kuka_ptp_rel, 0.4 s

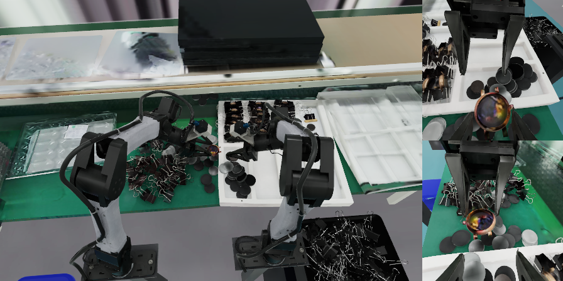R joints -10 100 59 -44 -64 -87, 325 -131 133, 19 88 -43, 98 -19 5, 54. L joints -22 112 77 -36 59 67, 325 -56 134, -16 -86 -49, -98 17 2, 40. Camera -143 -45 877, 56 -3 -83, -7 -100 -2

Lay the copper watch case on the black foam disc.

R: PTP_REL {A1 0.51, A2 -0.13, A3 -0.37, A4 1.35, A5 -0.17, A6 1.17}
R: GRIP(53.6)
L: GRIP(34.8)
